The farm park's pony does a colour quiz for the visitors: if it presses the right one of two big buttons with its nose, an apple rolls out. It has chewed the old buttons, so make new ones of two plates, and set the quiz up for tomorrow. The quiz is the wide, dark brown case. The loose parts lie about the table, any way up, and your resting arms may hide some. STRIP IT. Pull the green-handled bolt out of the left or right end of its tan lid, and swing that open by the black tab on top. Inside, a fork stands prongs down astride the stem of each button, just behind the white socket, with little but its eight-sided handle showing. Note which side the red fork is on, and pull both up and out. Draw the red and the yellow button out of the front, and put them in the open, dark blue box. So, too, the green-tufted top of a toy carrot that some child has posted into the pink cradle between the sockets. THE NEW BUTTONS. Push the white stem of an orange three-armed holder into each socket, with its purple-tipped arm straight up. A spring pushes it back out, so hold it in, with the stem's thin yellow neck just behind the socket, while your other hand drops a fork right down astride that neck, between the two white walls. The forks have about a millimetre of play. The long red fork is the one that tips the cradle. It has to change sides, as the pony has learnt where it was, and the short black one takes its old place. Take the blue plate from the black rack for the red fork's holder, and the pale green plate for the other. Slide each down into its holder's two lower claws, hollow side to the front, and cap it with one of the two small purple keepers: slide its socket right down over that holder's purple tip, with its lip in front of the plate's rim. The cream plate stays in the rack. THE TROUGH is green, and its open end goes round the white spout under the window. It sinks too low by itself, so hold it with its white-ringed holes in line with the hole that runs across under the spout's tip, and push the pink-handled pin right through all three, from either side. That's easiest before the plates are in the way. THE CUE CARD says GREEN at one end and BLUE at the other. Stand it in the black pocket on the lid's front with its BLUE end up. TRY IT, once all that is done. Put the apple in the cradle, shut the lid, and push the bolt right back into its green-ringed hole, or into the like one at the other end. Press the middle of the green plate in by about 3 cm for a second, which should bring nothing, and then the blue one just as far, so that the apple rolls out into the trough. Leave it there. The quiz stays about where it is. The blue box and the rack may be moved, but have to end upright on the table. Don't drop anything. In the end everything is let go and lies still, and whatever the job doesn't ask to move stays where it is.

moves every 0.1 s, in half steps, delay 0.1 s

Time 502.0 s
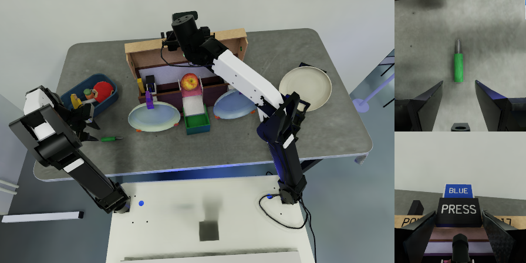C562 R489627416485540590599499517066 L401694348537593502506499400048

R509520446
R512530429494500498500
R512534429491500498500
R511540436491500498500
R511546440491500498500
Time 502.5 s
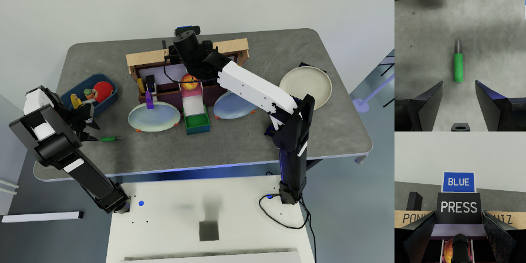C562 R492634402485544589599498517066 L401694348537593502506499400048

R510550444487500497500
R509554452483500499500
R508562456480498497500
R506564459478498499500
R502538474486498499500
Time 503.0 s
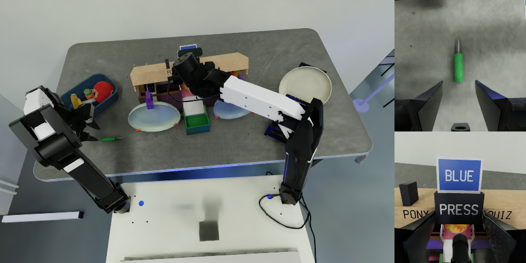C562 R494648390487555583599498517066 L401694348537593502506499400048

R501536483487498500500
R501534486488498499500
R501540486487498497500
R500524490493498500500
R499520494493498500500
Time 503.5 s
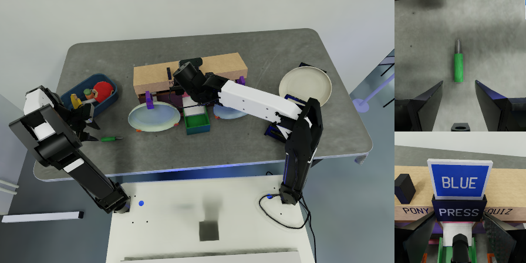C562 R495657387488562577599498517066 L401694348537593502506499400048

R498518496493498500500
R498518496493498500500
R498516496
R500508497
R498506499497498500500
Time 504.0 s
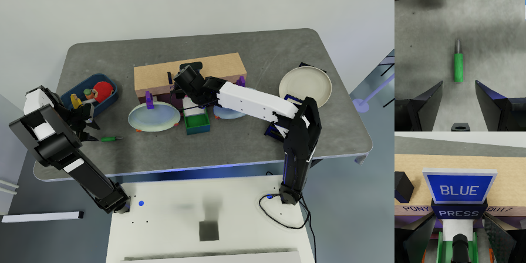C562 R495662387488566575598499517066 L401694348537593502506499400048

R498508499
R498510499496500499500
R498512499
R498506499
hold
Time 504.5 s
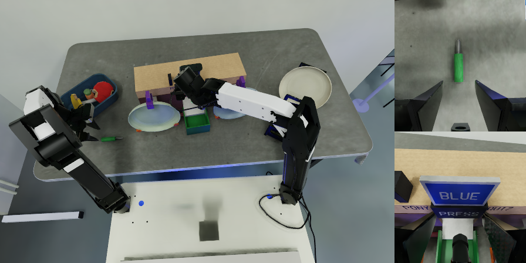C562 R495664387488567574599498517066 L401694348537593502506499400048

R498502499497498500517
R498502499497498500517
R500500500500500500512
R502490504
R502490504
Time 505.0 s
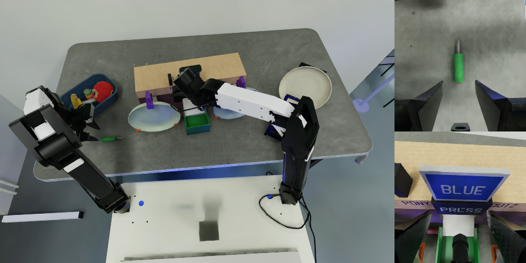C562 R495666386488569572598498519082 L401694348537593502506499400048

R500490503
R500492503
R500492503
R499494502
R500496500
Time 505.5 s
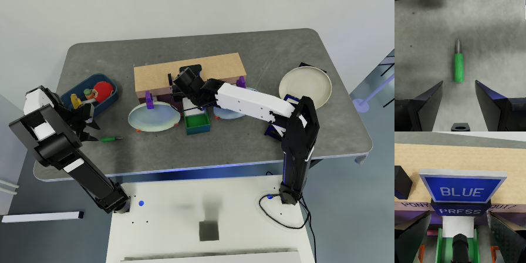C562 R495665386488568572598498518082 L401694348537593502506499400048

hold
hold
R503488487 L507518500500500500487
R505478474 L513532503500502500487
R505482476 L511526506500502500492
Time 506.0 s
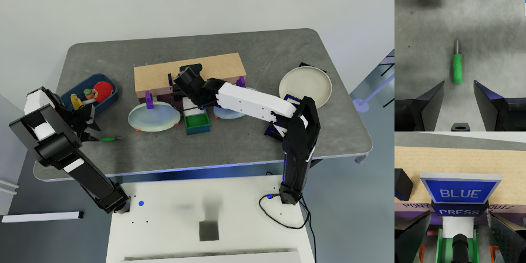C562 R495662385488567573598499518082 L402697348537593501505499400036

R504486478 L508524509
R506490479 L508524506
R506488482 L509522504
R505488484 L506518505
R504492485 L506518505
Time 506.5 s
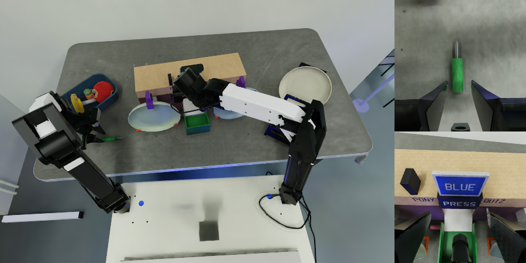C562 R496659381488567573598499518082 L404701348537593501505499400036

R504490485 L506518505
R503490487 L506516505
R504492488 L506516505
R503494490 L505512504
R502496491 L502510504
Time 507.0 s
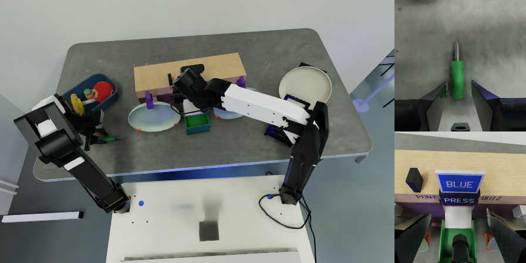C562 R496656378488567573598499518082 L406705348537593501505499400036

R502498494 L502506504
R502498497 L502504504
L502502504500500500465
L500502503502500501465
L500502503502500501479
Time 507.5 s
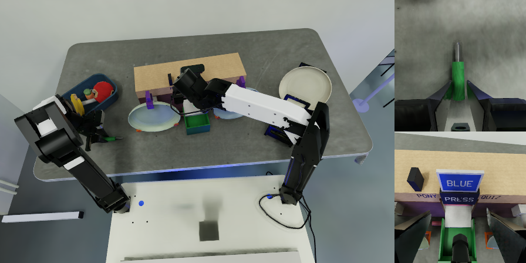C562 R496656378488567573598498518082 L406705349537593501505499400018

L500502503502500501484
L500502503500500500484
L500502503500500500484
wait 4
L503458512502500501490
L506412522504498501490
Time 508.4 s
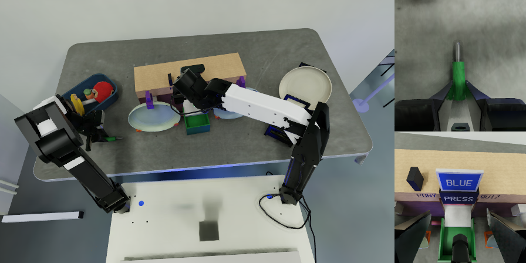C562 R497656377488568573598498518082 L406704350536593501505500400017

L518398552510496500490
L530412573514492498490
L539428590514492498490
L537432594514490498490
L532444580512490497490
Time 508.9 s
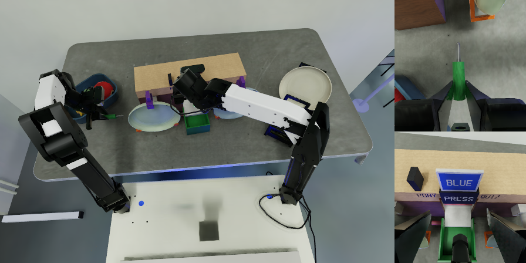C562 R497656377488568573598498518082 L411684370534593515508513401017

L527454566510492497490
L523460555508492499490
L518470539506494499490
L514474534506494499490
L511478531506496499490
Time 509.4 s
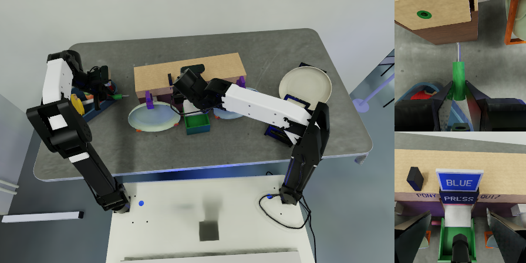C562 R497656377488568573598498518082 L417676383533592523512520403017

L513478530506496499490
L509480524
L507484520504496498490
L506488515
L506488512
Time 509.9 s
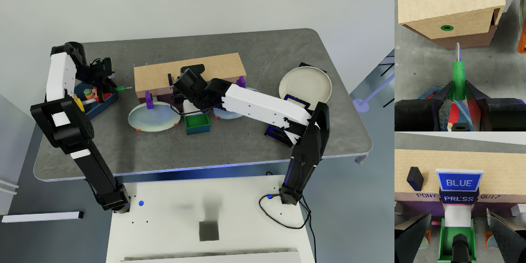C562 R497656377488568573598498518082 L419673389533591526514523404017

L506486512503498500490
L504488511
L504488511503498500490
L501490506
L499494502
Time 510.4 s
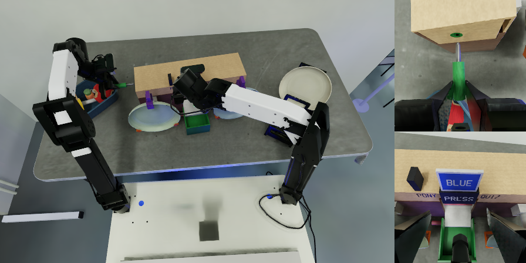C562 R497656377488568573598498518082 L421672392533590528514524404017

L497496500
L497496500
L497496500
L497496500
L497496498
hold
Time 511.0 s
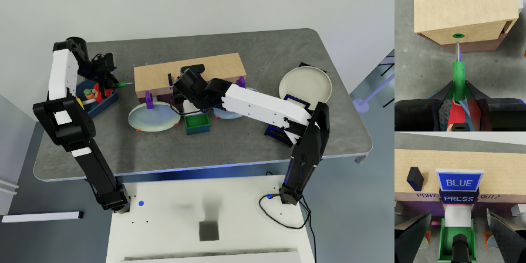C562 R497656377488568573598498518082 L421671392533590528515525404017

hold
hold
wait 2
L506500502501500498505
L512500501
L516500502
